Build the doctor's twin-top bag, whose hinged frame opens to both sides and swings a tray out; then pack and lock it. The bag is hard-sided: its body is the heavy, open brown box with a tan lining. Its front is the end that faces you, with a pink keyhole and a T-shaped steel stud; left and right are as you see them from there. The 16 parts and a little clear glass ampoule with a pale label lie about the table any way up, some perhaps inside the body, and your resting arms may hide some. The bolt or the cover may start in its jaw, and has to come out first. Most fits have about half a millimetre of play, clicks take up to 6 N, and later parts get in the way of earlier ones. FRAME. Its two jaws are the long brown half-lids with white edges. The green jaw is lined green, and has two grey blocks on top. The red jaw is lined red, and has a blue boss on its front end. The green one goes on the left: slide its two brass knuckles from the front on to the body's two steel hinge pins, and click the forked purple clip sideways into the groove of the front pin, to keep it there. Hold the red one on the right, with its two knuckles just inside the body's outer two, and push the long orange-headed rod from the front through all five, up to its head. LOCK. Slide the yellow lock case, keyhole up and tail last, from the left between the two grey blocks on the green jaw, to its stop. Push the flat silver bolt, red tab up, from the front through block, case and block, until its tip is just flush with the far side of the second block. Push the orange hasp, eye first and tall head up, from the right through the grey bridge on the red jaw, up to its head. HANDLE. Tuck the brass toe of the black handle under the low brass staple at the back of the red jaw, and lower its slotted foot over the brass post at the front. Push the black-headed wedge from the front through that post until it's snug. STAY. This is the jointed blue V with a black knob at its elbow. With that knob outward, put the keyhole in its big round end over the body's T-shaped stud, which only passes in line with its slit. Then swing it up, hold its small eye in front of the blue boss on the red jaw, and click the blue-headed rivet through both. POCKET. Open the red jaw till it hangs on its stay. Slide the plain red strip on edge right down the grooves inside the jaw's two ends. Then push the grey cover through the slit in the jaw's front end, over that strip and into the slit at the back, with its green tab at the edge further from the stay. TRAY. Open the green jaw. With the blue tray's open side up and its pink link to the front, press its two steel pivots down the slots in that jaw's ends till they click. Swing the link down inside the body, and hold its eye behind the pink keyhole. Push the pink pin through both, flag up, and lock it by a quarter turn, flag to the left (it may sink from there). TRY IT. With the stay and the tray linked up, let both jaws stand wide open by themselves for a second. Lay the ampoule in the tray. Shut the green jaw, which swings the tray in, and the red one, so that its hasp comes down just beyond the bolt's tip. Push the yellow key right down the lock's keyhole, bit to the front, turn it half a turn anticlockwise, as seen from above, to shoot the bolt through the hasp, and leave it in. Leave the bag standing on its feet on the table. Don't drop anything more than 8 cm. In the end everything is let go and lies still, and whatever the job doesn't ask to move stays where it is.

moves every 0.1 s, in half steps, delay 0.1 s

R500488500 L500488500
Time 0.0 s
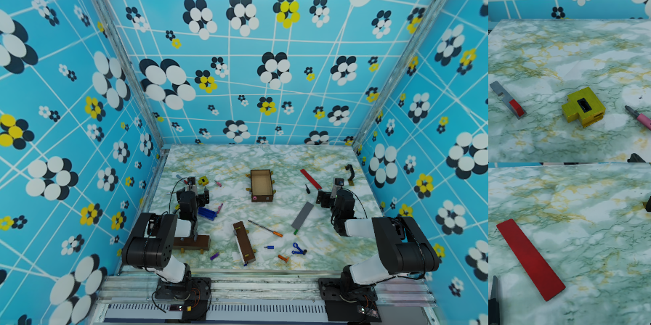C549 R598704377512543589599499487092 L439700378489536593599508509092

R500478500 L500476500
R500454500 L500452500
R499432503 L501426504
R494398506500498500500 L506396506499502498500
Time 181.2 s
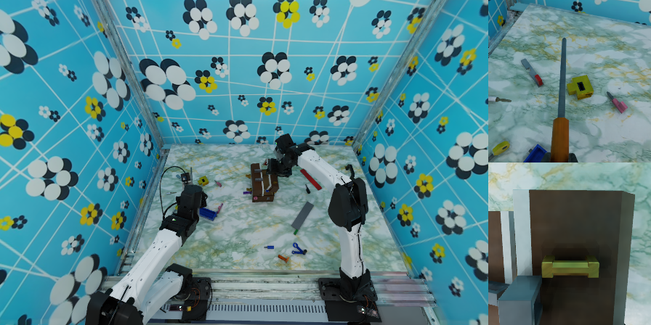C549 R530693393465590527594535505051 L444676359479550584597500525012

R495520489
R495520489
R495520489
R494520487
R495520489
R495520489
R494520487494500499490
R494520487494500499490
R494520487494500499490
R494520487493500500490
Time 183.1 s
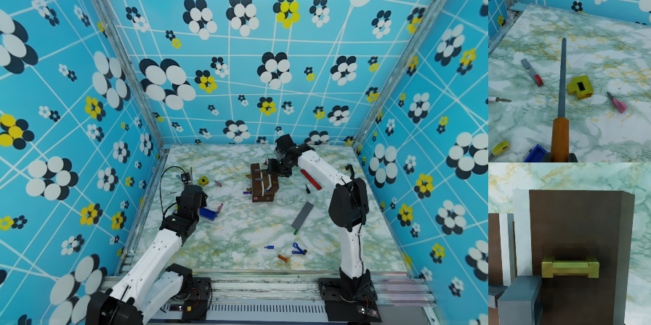C549 R530693393465590528594535506051 L444676359479550584597500525012

R494518487493500500490
R495518489493500500490
R495518489492498498490
R495518489492498498490
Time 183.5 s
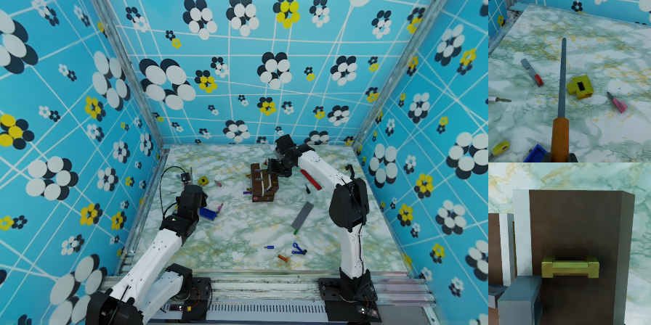C549 R530693393465589528594534505051 L444676359479550584597500525012

R493522486490498499490
R492524481489498498490
R496524486490498499490
R500522488490498499490
R501518490490500499490
R501518490493500500490
R499518491493500500490
R499518491493500500490
R499518491493500500490
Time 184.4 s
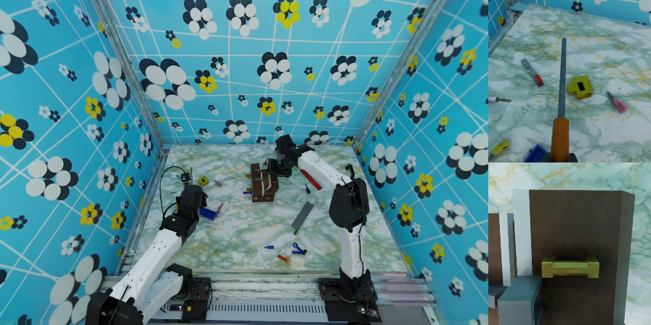C549 R530693393466589529594534505051 L444676359479550584597500525012

R499518491493500500490
R499518491493500500490
R501518490492498498490
R501518490492498498490
R499518491492498498490
R501516490493500500490
R499516491493500500490
R501518490492500498490
R498510489490498499490
R495502489486496500490
R498496489483498499490
R499488496483498499490
R499492491488498500490
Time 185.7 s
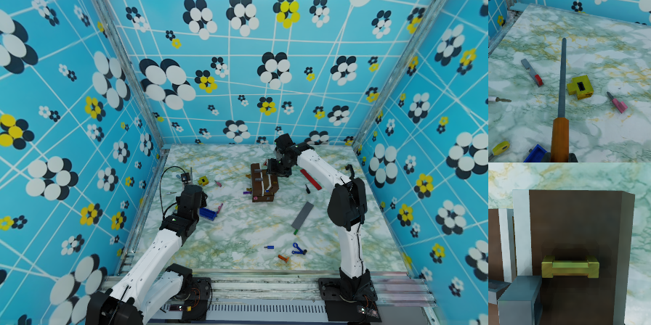C549 R530692392466591525594534504051 L444676359479550584597500525012

R498494487491498501490
R500496488
R501502490
R501506490
R501506490
R501506490
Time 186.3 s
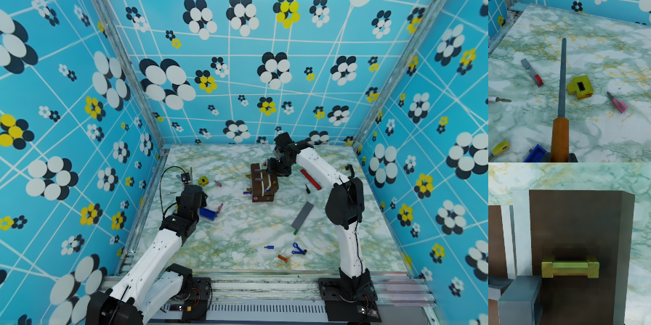C549 R530692392466591522594534504051 L444676359479550584597500525012

R501506490
R501506490
R501506490
R501506490
R501506490
R501506490
R501506490
R501506490
R501506490
R501506490
R499504491
R499504491
R499504491
R499504491
R497504492
R497504492
R500504493
R500504493
R499504491
R497504492
R500504493
R500504493
R500504493
R500504493
R497504492
R500504493
R499504491
R498504494
R500504493
R500504493
R499504491
R497504492
R498504494
R497504492
R500504493
R500504493
R498504494
R497504492
R498504494
R500504493
R498504494
R497504492
R498504494
R498504494
R500504493
R498504494
R497504492
R500504493
R498504494
R497504492
R500504493
R498504494
R497504492
R497504492
R498504494
R498504494
R498504494
R498504494
R498504494
R500504493
R498504494
R498504494
R498504494
R498504494
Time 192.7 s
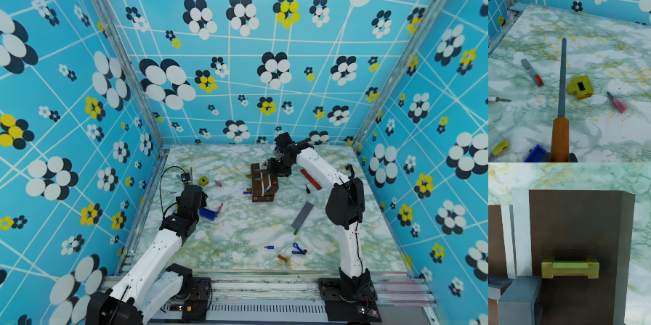C549 R530692392466591522594534504051 L444676359479550584597500525012

R498504494
R498504494
R498504494
R498504494
R498504494
R498504494
R498504494
R498504494
R498504494
R499504496
R501502504
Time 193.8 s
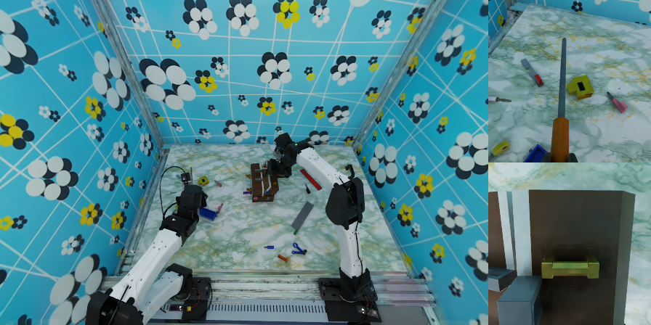C549 R529693389464592517593536503051 L444676359479550584597500525012

R508498526512504497490
R512498540516506495490
R511498546516506495490
R511498550516506495490
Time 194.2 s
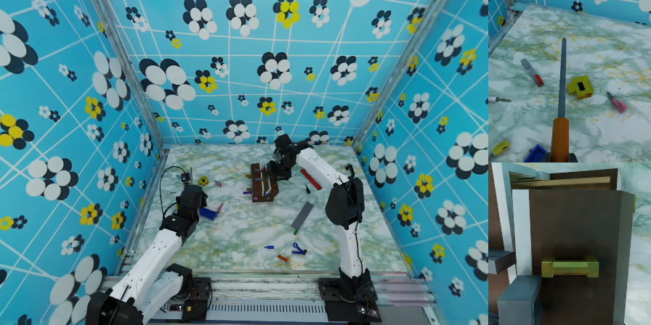C549 R529693387463592513593537503051 L444676359479550584597500525012

R507502548520504494490
R504506543524504496490
R503508541524504496490
R504510538526504495490
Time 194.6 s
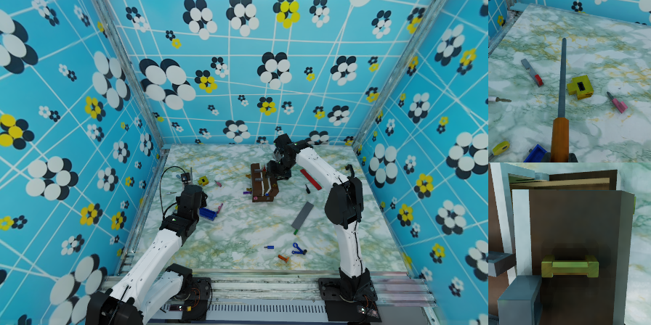C549 R529693387463592513593537503051 L444676359479550584597500525012

R503516537526504495490
R503516537524504494490
R504516536522504493490
R504516536518504491490
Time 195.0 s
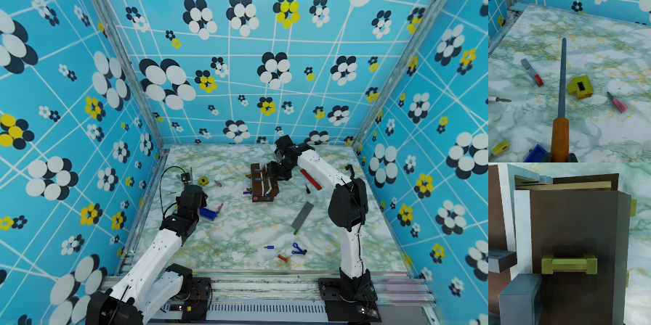C549 R529693387461591517592538504051 L444676359479550584597500525012

R504516536518504491490
R504516536518504491490
R504516536518504491490
R504516536518504491490
R504516536518504491490
R504516536518504491490
R504516536518504491490
R505518540519506490490
R505520544521506489490
R504518543519506490490
R505518540519504490490
R506516539518506491490
R509516539516506492490
R508516538516506492490
R508516538516506492490
R508516538516506492490
R508516538516506492490
R508516538516506492490
R508516538516506492490
R508516538518506491490
R508516538518506491490
R508508538516506492490
R505502537515506490490
R509494539513508491490
R513486542513510491490
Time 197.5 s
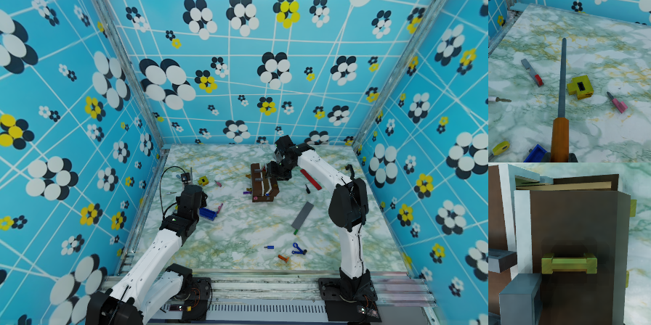C549 R529693387462591517592538504051 L444676359479550584597500525012

R510488537514508493490
R507488529516506492490
R507488529517506493490
R506492532517506493490
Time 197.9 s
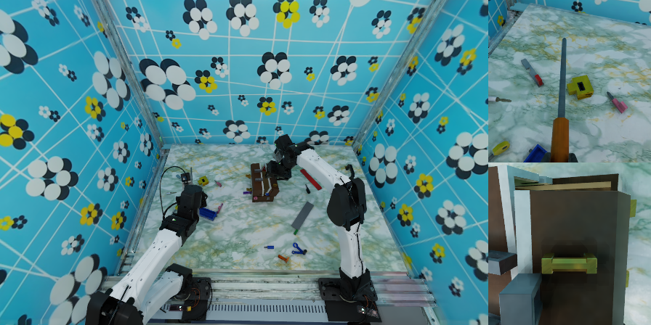C549 R529693387462591516593538503051 L444676359479550584597500525012

R506498532517506493490
R508498531517506493490
R508498531517506493490
R507498529517506493490
R508498531517506493490
R508498531516506492490
R508498531516506492490
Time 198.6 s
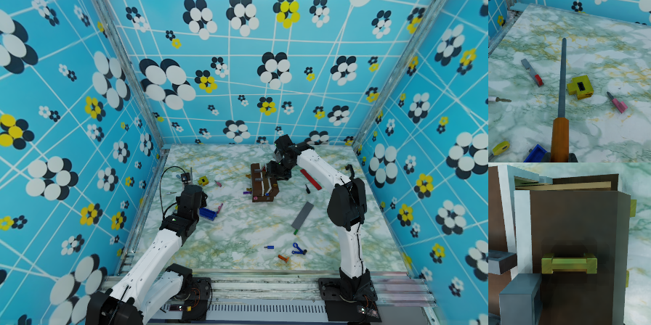C549 R529693387462591516593538503051 L444676359479550584597500525012

R508498531516508492490
R508498531516508492490
R509498535519508492490
R512498540521508491490
R510498537521508491490
R509496535519506492490
R511496531516506495490
R513496530516506495490
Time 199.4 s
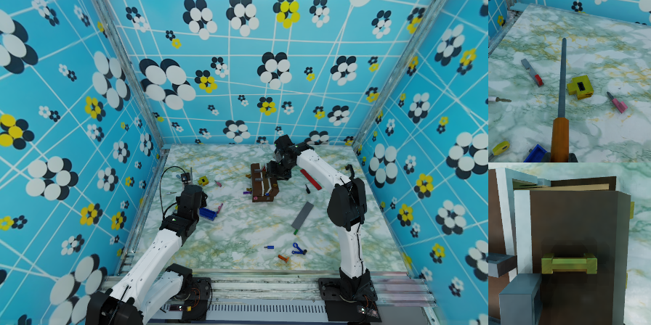C549 R529693387463591517593537503051 L444676359479550584597500525012

R513496530516508495490
R513496530516508495490
R513496530516508495490
R513496530514506493490
R513496530514506493490
R513496530514506493490
R511496531516506495490
R511496531516506495490
R513496530513506494490
R513496530513506494490
R513496530513506494490
R513496530514506493490
R513496530514506493490
R510496529514506496490
R510496529514506496490
R510496529514506496490
R509496528514506496490
R509496528514506496490
R509496528514506496490
R509496528514504496490
R509496528514504496490
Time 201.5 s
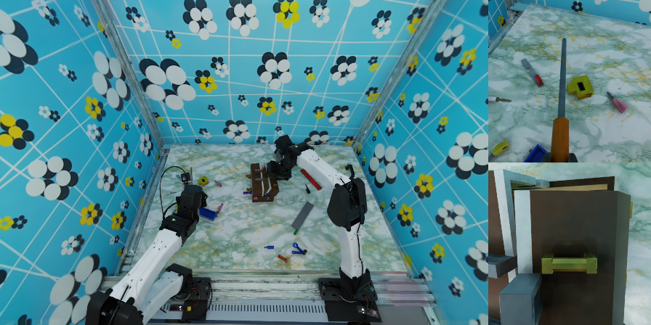C549 R529693387463591517593537502051 L444676359479550584597500525012

R506494532516504495490
R503494534520504494490
R504494531517504493490
R504494528516502495490
R506496527514502496490
R510496527512502497490
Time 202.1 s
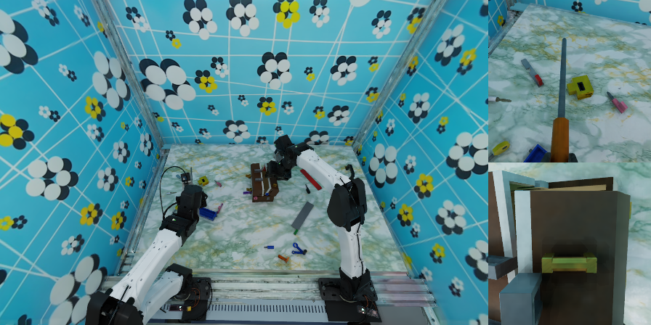C549 R529693388464591518593537502051 L444676359479550584597500525012

R509496528512502497490
R509496528512502497490
R508496526512502497490
R508496526512502497490
R508496526512502497490
R509496528512502497490
R509496528512502497490
R506496524512502497490
R505496523512502497490
R505496523512502497490
R506496524512502497490
R506496527512502497490
R504498531512502497490
R504498536512502497490
R505498540512502497490
R501502535515502497490
R498506525515500497490
R500508519515500497490
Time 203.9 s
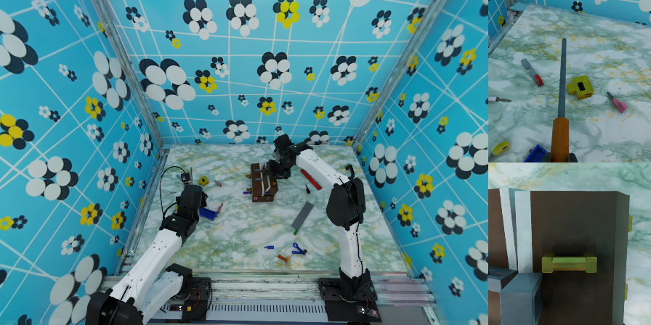C549 R528693390463591521593537502051 L444676359479550584597500525012

R504512509512500497490
R506516506513500494490
R506516506510500493490
R509516506507500493490
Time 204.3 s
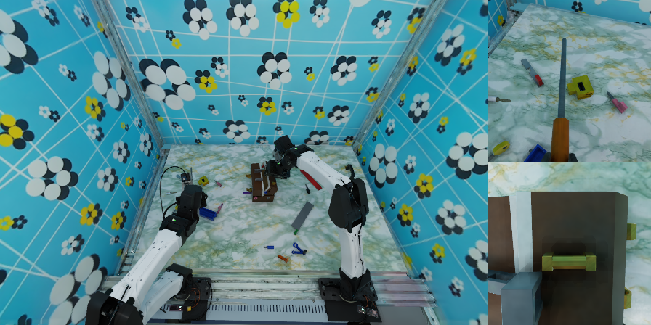C549 R528693391462589525592538504051 L444676359479550584597500525012

R512514507504502492490
R513514506503502493490
R513514506502502492490
R513514506502502492490
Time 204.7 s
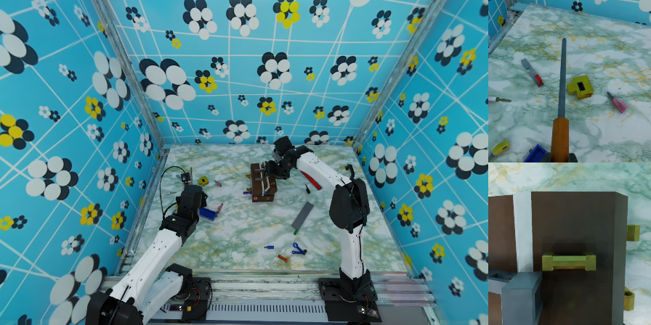C549 R527693390462589526592539505051 L444676359479550584597500525012

R513514506502502492490
R513514506502502492490
R513514506502502492490
R513514506502502492490
R516518506503502491490
R520522508504502488490
R517520508502502489490
R516518506502502489490
R513516506502502492490
R512514504500502493490
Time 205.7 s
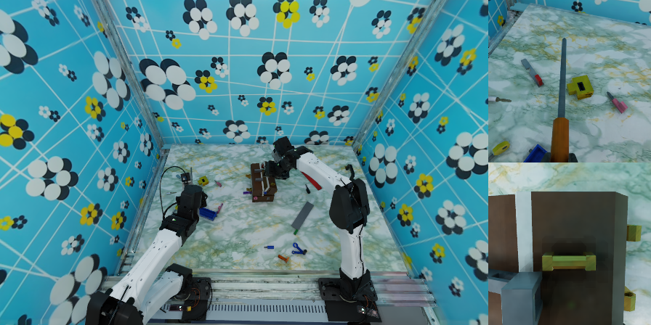C549 R527693390462589527592538505051 L444676359479550584597500525012

R512512504500502493490
R512512504501502494490
R512514504501502494490
R512514504500502493490
R512514504500500493490
R512514504500502493490
R512512504500502493490
R512514504500500493490
R517506508500502493490
R521500510500504493490
R524492511499506491490
R526486514499506491490
R522486507500506493490
R518488502501506494490
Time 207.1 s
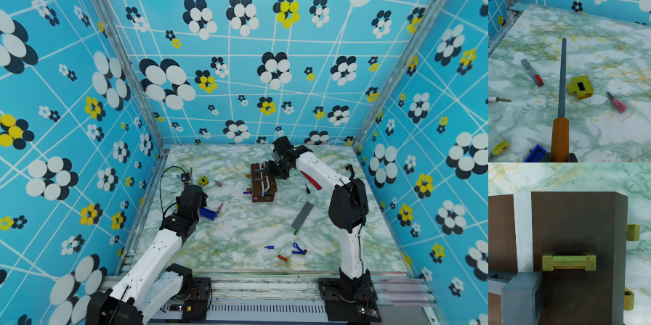C549 R527693390463589526593537505051 L444676359479550584597500525012

R518488502501504494490
R518492502501506494490
R518498502501504494490
R518498502501506494490
R518498502501504494490
R518496502501504494490
R518498502501504494490
R518496502501506494490
R518496502501504494490
R518498502501504494490
R518498502501504494490
R518498502501506494490
R518498502501506494490
R518498502501504494490
R518498502501504494490
R518496502501504494490
R518498502501504494490
R518498502501504494490
R518498502501506494490
R518498502501504494490
R518498502501506494490
R518498502501504494490
R518498502501504494490
R518498502501504494490
R518498502501504494490
R518498502501504494490
R518496502501504494490
R518498502501504494490
R524496504501506494490
R529496505503508493490
R532496505502508492490
R525496505503506493490
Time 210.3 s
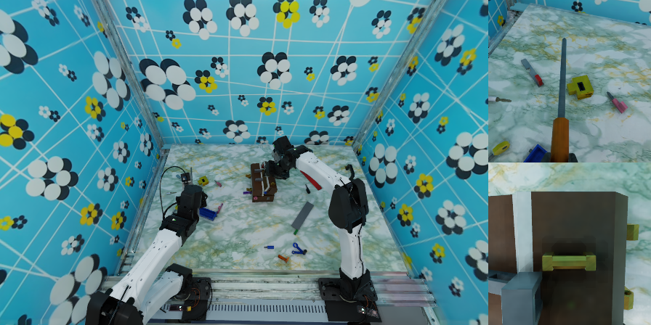C549 R527693390463589526593537505051 L444676359479550584597500525012

R519496504503504493490
R518496505501504494490
R517498503501504494490
R517498503501504494490
R517496503501504494490
R516496502501502494490
R517498503501504494490
R517498503501504494490
R517498503501502494490
R517496503501504494490
R517498503501504494490
R517498503501504494490
R517496503501504494490
R517496503501504494490
R517498503501504494490
R517498503501504494490
R517498503501502494490
R517498503501502494490
R517498503501504494490
R516498502501504494490
R517498503501502494490
R517498503501504494490
R517498503501504494490
R517496503501504494490
R517496503501504494490
R517498503501502494490
R517498503501502494490
R517498503501504494490
R522496505500504493490
R528496506502506492490
R532494508502506492490
R526494507502504492490
R519496504503504493490
R518496505501504494490
R515496505501504494490
R517496503501502494490
R515496505501504494490
R515496505501504494490
R517496503501504494490
R515496505501504494490
R515496505501504494490
R515496505501502494490
R517496503501504494490
R515496505501504494490
R515496505501504494490
R517496503501504494490
R517496503501504494490
R515496505501504494490
R515496505501504494490
R515496505501502494490
R515496505501504494490
R515496505501504494490
R517496503501504494490
R517496503501504494490
R515496505501502494490
R515496505501502494490
R515496505501504494490
R517496503501504494490
R515496505501504494490
R515496505501504494490
R515494505501504494490
R515490505498504494490
R511486502498504494490
R504484499497504495490
R500486500
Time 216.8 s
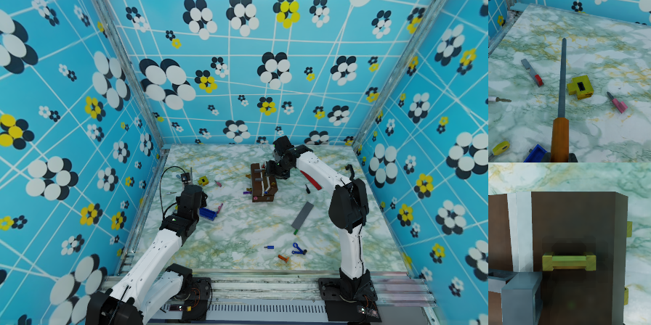C549 R528693390466590526594535503051 L444676359479550584597500525012

R498490504496500501490
R498490508492500503490
R499490510490500507490
R498492508492500505490
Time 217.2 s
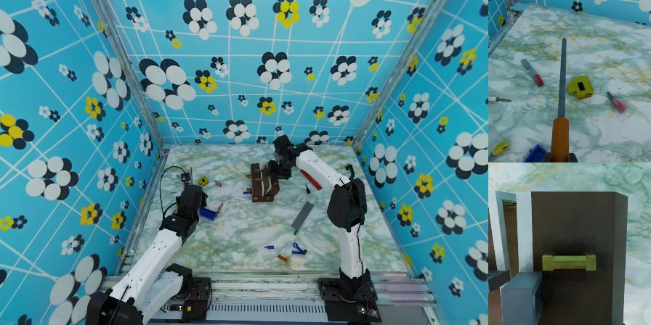C549 R531693390470592523595531500051 L444676359479550584597500525012

R494492502493498507490
R486490500496496508490
R478480503502496511490
R476474504503494512490
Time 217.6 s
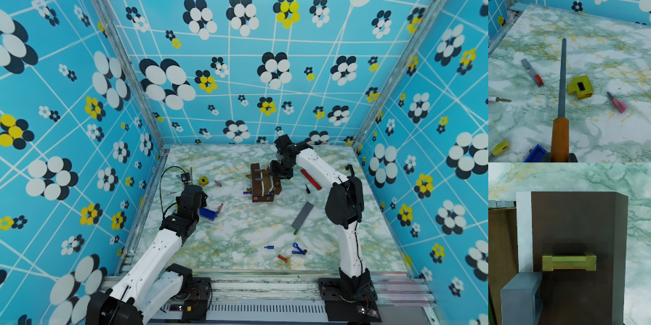C549 R533696391472594520596529497051 L444676359479550584597500525012

R476474504503494512490
R475474502503494512490
R475474502503496512490
R475474502503496512490
R476474504503496512490
R475474502503496512490
R475474502503496512490
R475474502503496512490
R476474504503496512490
R476474504503496512490
R478474503503496512490
R478474503503496512490
R478474503503496512490
R478474503503496512490
R476474504503496512490
R481476503504496509490
R485482503503496508490
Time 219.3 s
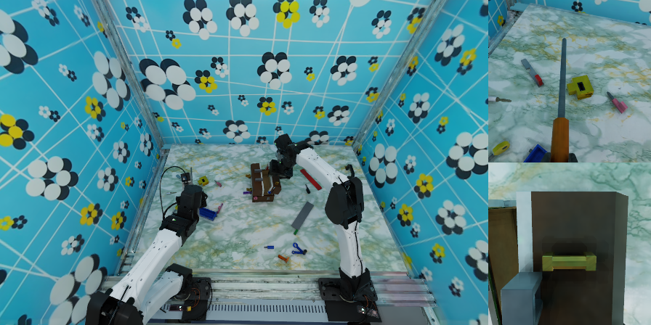C549 R533694391471594519595530498051 L444676359479550584597500525012

R486486504504498507490
R486486504504498507490
R486486504504498507490
R486486504504498507490
R481482503505496508490
R476480504504494509490
R476480504505494511490
R478480503505494508490
R479488502504496507490
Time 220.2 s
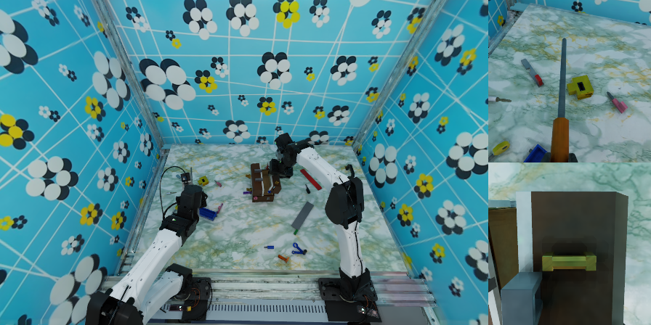C549 R532693391470593520595531498051 L444676359479550584597500525012

R485490503503496505490
R491492504503498505490
R491492504503498505490
R489492502503498505490
R491492504503498505490
R491492504503498505490
R489492502503498505490
R491492504503498505490
R491492504503498505490
R489492502503498505490
R489492502503498505490
R491494504
R489494502
R491492504503498505490
R489492502
R489492502
R489492502
R489492502
R489492502
R491492504
R492494503
R491494501
R493494500
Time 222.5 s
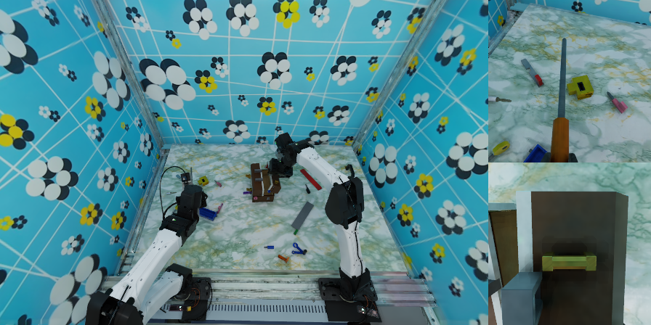C549 R532693391469593520595532498051 L444676359479550584597500525012

R493496500
R493496500
R494496499
R494496499
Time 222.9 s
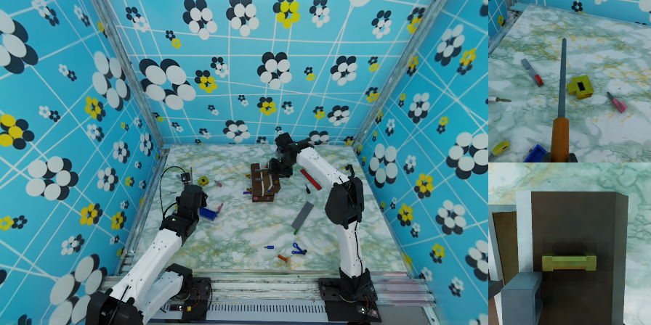C549 R531693391468592521594533499051 L444676359479550584597500525012

hold
R503500498
R506500498
R506500498
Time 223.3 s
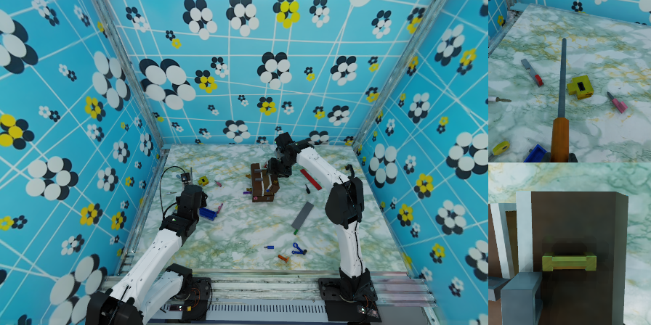C549 R530692391465592520593536499051 L444676359479550584597500525012

R507500500
R503504498
R498506497501498494490
R501506502
R508506504
R511506510
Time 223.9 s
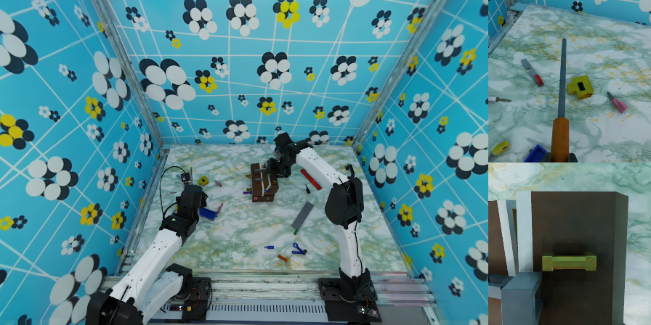C549 R529692391465591520593536500051 L444676359479550584597500525012

R510506512501502494490
R512508514500502493490
R513514513497502492490
R514520510497502492490
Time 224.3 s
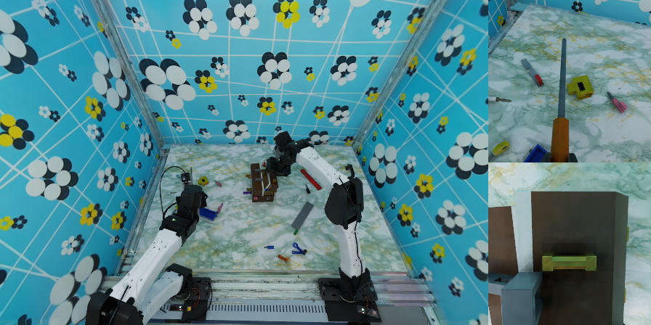C549 R528690392464591522593537501051 L444676359479550584597500525012

R516522506495502492490
R516522502495502492490
R516522502495502492490
R516522502497502492490
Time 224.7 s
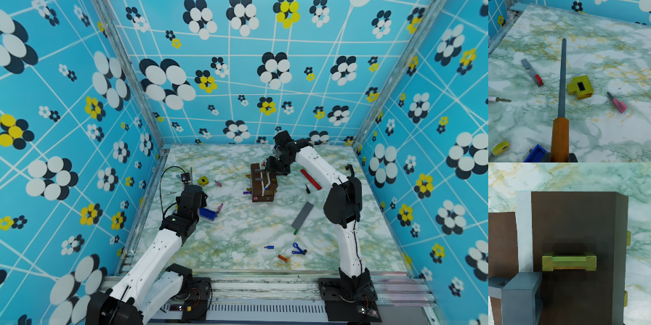C549 R528690393464591522593537501051 L444676359479550584597500525012

R516522502497502492490
R514522503497502492490
R514522503497502492490
R516522502497502492490
R516522502497502492490
R516522502497502492490
R516522502497502492490
R516522502497502492490
R514520503497502492490
R512516504497502492490
R512514504498502494490
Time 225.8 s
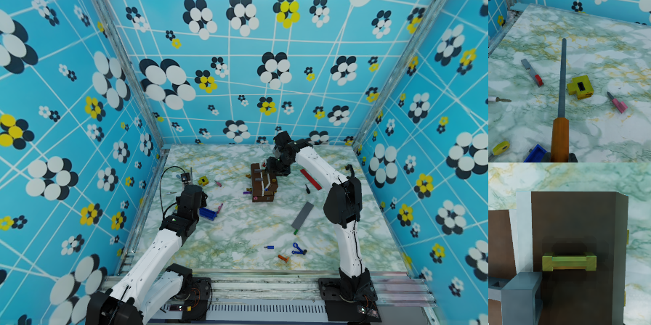C549 R528691392465591521593536501051 L444676359479550584597500525012

R509510503
R509506503
R509506503
R509506503
R509506503
R509506503
R509506503
R508506502
R507504503
R506504501
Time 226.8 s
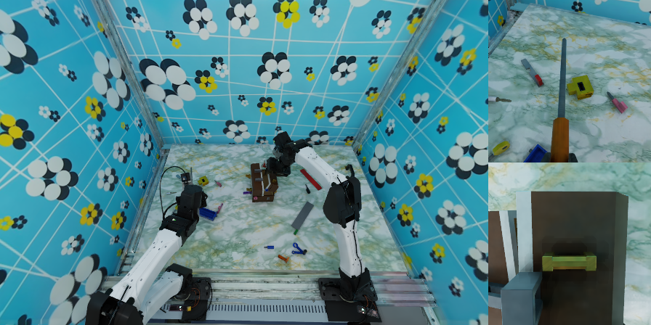C549 R529693393466592521594535501051 L444676359479550584597500525012

R504504502
R503502501
hold
R498504501
R494506502503498498490
R494510499509498499490
R494514499513500498490
